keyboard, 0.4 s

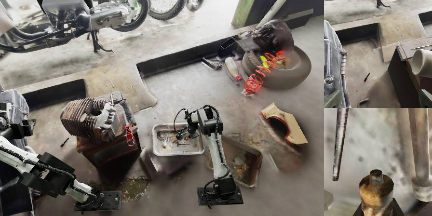R 204 1194 573, 2 100 -1, -45 2 89, 27. L -585 676 388, -4 56 83, 100 -3 6, 94. Camera 865, 0 83 56, 100 0 0

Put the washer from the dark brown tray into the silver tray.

R> r1 z21
